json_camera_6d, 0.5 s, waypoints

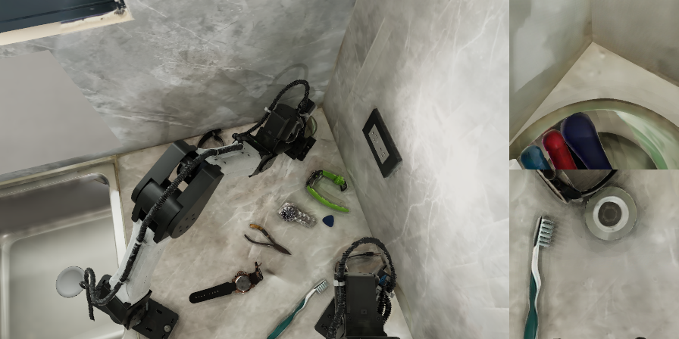R 170 285 669, 15 21 97, 80 55 -24, 37. L 119 -103 950, 52 -30 80, 74 62 -25, 81. Camera 864, 0 -38 -93
{"right": {"position": [0.170, 0.285, 0.669], "rotation": [0.577, -0.812, 0.086, 0.804, 0.545, -0.238], "gripper": 0.037}, "left": {"position": [0.119, -0.103, 0.950], "rotation": [0.421, -0.729, -0.541, 0.745, 0.618, -0.252], "gripper": 0.081}}

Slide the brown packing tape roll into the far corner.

{"right": {"position": [0.170, 0.285, 0.669], "rotation": [0.576, -0.813, 0.087, 0.804, 0.544, -0.239], "gripper": 0.038}, "left": {"position": [0.120, -0.087, 0.969], "rotation": [0.480, -0.734, -0.481, 0.723, 0.641, -0.258], "gripper": 0.079}}
